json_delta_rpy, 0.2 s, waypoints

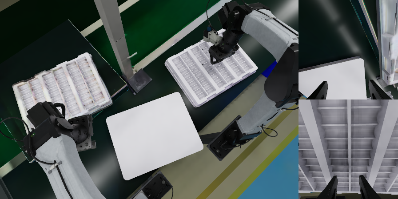R 309 -348 90, -7 3 -100, -3 -100 -2, 37. L 319 254 131, 7 -12 -99, 92 -37 11, 66. Camera 169 97 733, 22 -14 -96, -54 -84 0

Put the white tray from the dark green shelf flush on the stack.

{"right": {"position": {"x": -6.5, "y": -25.7, "z": 66.7}, "rotation": {"roll": -2.6, "pitch": -5.9, "yaw": -6.8}}, "left": {"position": {"x": 37.6, "y": 25.4, "z": 4.9}, "rotation": {"roll": 7.6, "pitch": -6.0, "yaw": -14.3}, "grip": 0.63}}
